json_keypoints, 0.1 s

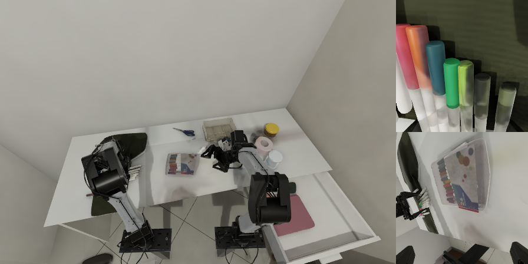R 309 -81 138, 22 70 -67, -23 -63 -74, 93. L 307 354 21, -1 -1 -100, 97 26 -1, 76. Camera -122 0 883, 64 -3 -77, -3 -100 2
{"right": {"points": [281.9, -165.1, 219.1, 321.6, -44.8, 179.9, 295.9, -116.5, 96.5]}, "left": {"points": [307.8, 354.9, 140.6, 352.9, 366.9, 20.1, 260.4, 341.8, 21.1]}}

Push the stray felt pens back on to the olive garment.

{"right": {"points": [281.8, -165.1, 219.2, 321.7, -44.6, 180.2, 295.8, -117.0, 96.1]}, "left": {"points": [308.0, 354.9, 140.6, 350.2, 366.1, 20.1, 263.1, 342.5, 21.1]}}
